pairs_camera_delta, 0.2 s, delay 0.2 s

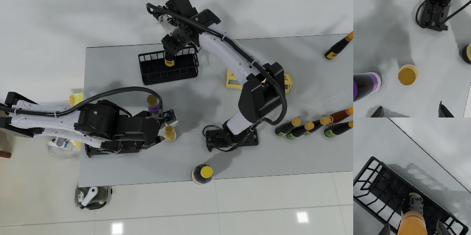R -22 -263 851, -37 -9 92, 68 -70 21, 44. L -58 42 770, 51 7 86, 34 90 -27, 53. Camera 939, 0 -28 -96

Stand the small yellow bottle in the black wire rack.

R: grip=+1 | L: position x=-1 y=+1 z=+6 rotation rx=+0.3 ry=-1.0 rz=+0.2 grip=+1
